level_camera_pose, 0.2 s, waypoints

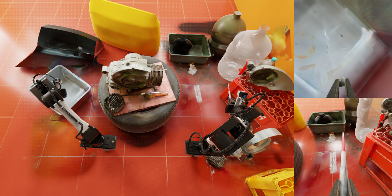R 504 841 421, 6 40 92, 100 4 -9, 13. L -634 1049 571, -1 90 44, 99 -6 13, 9. Camera 1176, 0 89 46, 100 0 0
R626710355506540592600504491013 L341762393499590544599494513009

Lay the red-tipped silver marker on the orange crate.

R642710355534536587593500463000 L336771399493591542598499518000
